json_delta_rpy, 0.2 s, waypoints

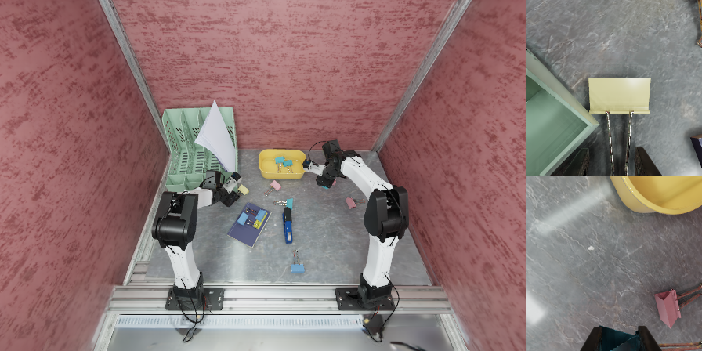R 456 -202 101, 29 9 -95, 84 -49 21, 29. L 431 197 20, 48 -44 -76, -66 -75 2, 37. Camera -118 71 886, 61 -1 -79, 0 -100 1

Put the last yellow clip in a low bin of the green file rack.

{"right": {"position": {"x": 41.7, "y": 36.1, "z": 15.6}, "rotation": {"roll": 9.3, "pitch": -3.8, "yaw": -11.8}, "grip": 0.16}, "left": {"position": {"x": -1.2, "y": -2.2, "z": -7.0}, "rotation": {"roll": 0.4, "pitch": 0.7, "yaw": -0.3}, "grip": 0.35}}
